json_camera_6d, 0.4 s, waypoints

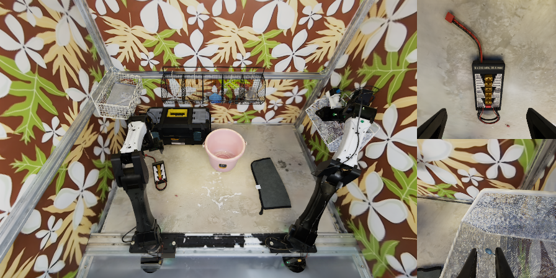R 565 -132 864, -14 -19 97, 99 -7 13, 17. L -302 82 922, 0 65 76, 95 -23 19, 89. Camera 894, 0 -63 -78
{"right": {"position": [0.565, -0.132, 0.864], "rotation": [-0.045, -0.979, -0.200, 0.989, -0.073, 0.131], "gripper": 0.017}, "left": {"position": [-0.302, 0.082, 0.922], "rotation": [-0.303, -0.725, 0.618, 0.953, -0.234, 0.193], "gripper": 0.089}}

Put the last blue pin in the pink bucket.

{"right": {"position": [0.569, -0.123, 0.887], "rotation": [-0.049, -0.986, -0.161, 0.986, -0.073, 0.148], "gripper": 0.016}, "left": {"position": [-0.302, 0.082, 0.923], "rotation": [-0.303, -0.725, 0.618, 0.953, -0.234, 0.193], "gripper": 0.088}}
